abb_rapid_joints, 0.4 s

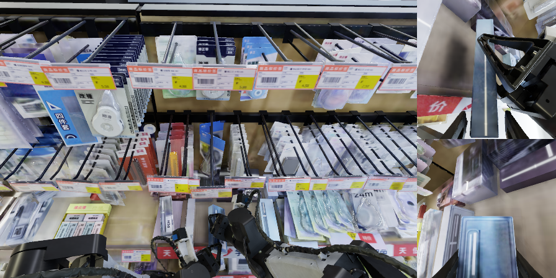R joints 34 69 8 26 4 51, 251 -72 53, 71 41 -57, -3 -79 -61, 55. L joints -79 88 13 44 -38 -79, 159 -52 62, 73 -55 -41, -3 -63 78, 43. Camera -94 -14 749, 72 -5 -69, -5 -100 1
T_ROB_R: MoveAbsJ [34.3,69.1,8.3,26.1,3.5,50.5], vmax, fine, tool0;
T_ROB_R: g_MoveTo 54.7;
T_ROB_L: MoveAbsJ [-78.9,87.6,12.6,43.5,-37.7,-79.3], vmax, fine, tool0;
T_ROB_L: g_MoveTo 43.4;

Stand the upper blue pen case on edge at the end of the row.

T_ROB_R: g_MoveTo 43.4;
T_ROB_L: MoveAbsJ [-78.8,87.1,12.6,42.8,-37.8,-79.1], vmax, fine, tool0;
T_ROB_L: g_MoveTo 13.7;
